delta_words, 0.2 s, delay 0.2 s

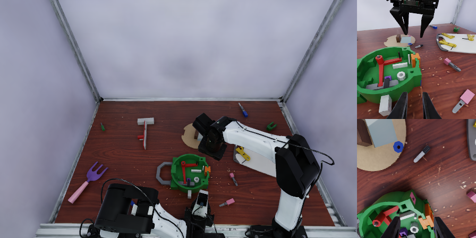R 125 759 459, 0 98 22, 88 10 -47, 42. L 80 782 278, 26 24 94, 96 0 -27, 22. Camera 862, -1 75 66, 100 2 0

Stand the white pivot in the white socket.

R right 20 down 21 away 34 tipnear 6 cw 21 tipleft 2 close 1 L right 0 close 1
